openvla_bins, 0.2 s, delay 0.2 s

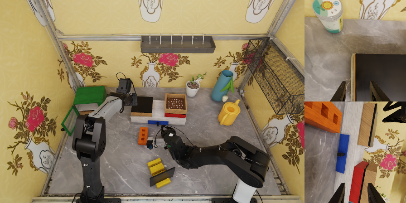R 62 150 904, -28 -44 85, -13 -87 -48, 34. L -122 -10 1007, 13 1 99, 99 -2 -13, 35. Camera 894, 0 -65 -76

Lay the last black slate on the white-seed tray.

128 128 128 129 127 128 99 128 128 128 128 128 128 103
